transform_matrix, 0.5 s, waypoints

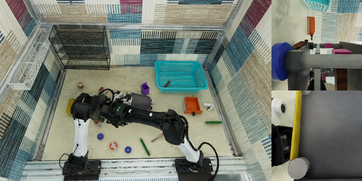R 279 60 118, 61 -19 -77, -30 -95 0, 11. L 343 46 76, 3 -100 -2, 2 -2 100, 6. Camera -168 33 982, 57 -3 -82, -2 -100 1
right matrix: 0.734 -0.301 0.609 0.279 -0.234 -0.954 -0.190 0.060 0.638 -0.003 -0.770 0.118; gripper: 0.011
left matrix: 0.999 0.023 0.030 0.343 0.031 -0.021 -0.999 0.046 -0.023 1.000 -0.021 0.076; gripper: 0.006

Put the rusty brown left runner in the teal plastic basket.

right matrix: 0.775 -0.255 0.579 0.192 -0.196 -0.967 -0.163 0.070 0.601 0.013 -0.799 0.136; gripper: 0.000
left matrix: 0.998 0.024 0.052 0.345 0.053 -0.028 -0.998 0.047 -0.023 0.999 -0.030 0.075; gripper: 0.000
